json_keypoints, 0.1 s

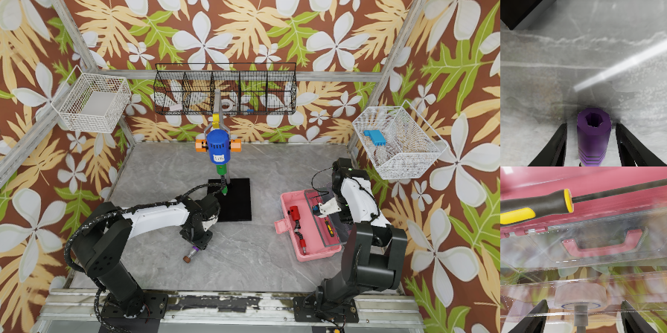R 279 -415 125, 3 -42 -91, 100 1 3, 68. L 204 129 14, -4 3 -100, -51 -86 0, 49. Camera -127 -66 871, 64 1 -77, 2 -100 0
{"right": {"points": [274.9, -364.8, 233.9, 234.7, -416.0, 124.0, 322.3, -414.9, 126.4]}, "left": {"points": [208.6, 125.5, 134.3, 185.7, 99.2, 14.3, 221.3, 158.5, 14.5]}}

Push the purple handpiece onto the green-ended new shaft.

{"right": {"points": [275.3, -364.7, 227.0, 231.3, -413.8, 117.5, 319.6, -413.6, 117.5]}, "left": {"points": [206.7, 126.3, 135.2, 183.8, 100.8, 15.3, 218.9, 159.4, 15.6]}}
